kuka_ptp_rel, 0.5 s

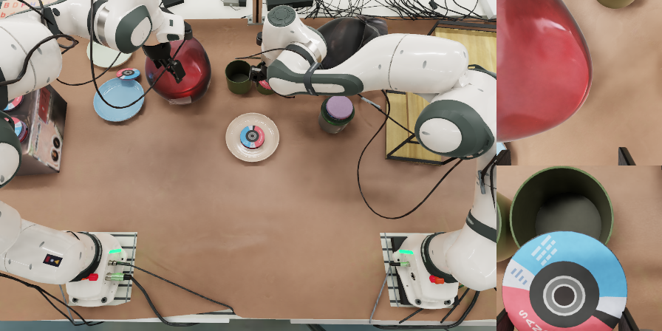R joints 25 44 21 -80 -23 126 57, 578 -41 121, 11 2 -99, -7 -100 -2, 87. L joints -15 11 -8 -112 2 122 15, 547 289 235, 0 -1 -100, -64 -77 1, 88. Camera -37 23 1038, 32 1 -95, 0 -100 -2

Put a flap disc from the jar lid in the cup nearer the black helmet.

R: PTP_REL {A1 0.07, A2 0.05, A3 0.00, A4 0.25, A5 -0.02, A6 -0.49, A7 0.11}
R: GRIP(71.0)
L: PTP_REL {A1 3.14, A2 -7.65, A3 2.98, A4 -9.35, A5 -1.23, A6 1.60, A7 0.50}
L: GRIP(88.6)
